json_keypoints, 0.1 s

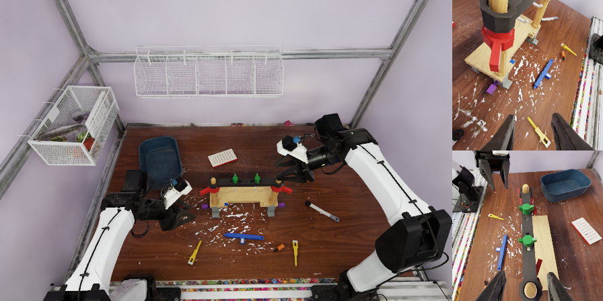R 298 -103 268, 2 83 -56, 100 -5 -4, 42. L 211 177 172, 20 -77 -60, -86 -43 27, 41. Camera -121 63 886, 63 -1 -78, -1 -100 0
{"right": {"points": [295.8, -201.8, 335.5, 267.3, -101.0, 269.4, 328.7, -104.2, 266.7]}, "left": {"points": [188.0, 269.9, 244.4, 185.0, 163.8, 180.6, 237.9, 190.1, 163.9]}}

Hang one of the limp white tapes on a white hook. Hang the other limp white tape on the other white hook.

{"right": {"points": [266.0, -229.4, 361.1, 238.8, -139.5, 280.3, 299.6, -147.7, 274.2]}, "left": {"points": [202.5, 282.8, 237.7, 199.7, 193.8, 151.4, 255.7, 220.4, 144.7]}}
